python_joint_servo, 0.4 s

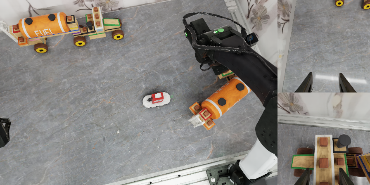R joints 9 115 88 -65 45 93, 384 -364 118, 9 -70 -71, -99 -12 0, 50. L joints 12 72 73 -61 4 6, 297 359 235, 50 5 -87, 10 -100 0, 46. Camera 162 7 759, 26 -6 -96, -22 -98 0
right.servo_j([0.155, 1.999, 1.536, -1.139, 0.783, 1.629])
right.gripper.move(0.050)
left.servo_j([0.204, 1.258, 1.274, -1.070, 0.069, 0.101])
left.gripper.move(0.046)

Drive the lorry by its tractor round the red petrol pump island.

right.servo_j([0.155, 2.000, 1.532, -1.135, 0.784, 1.625])
right.gripper.move(0.008)
left.gripper.move(0.047)
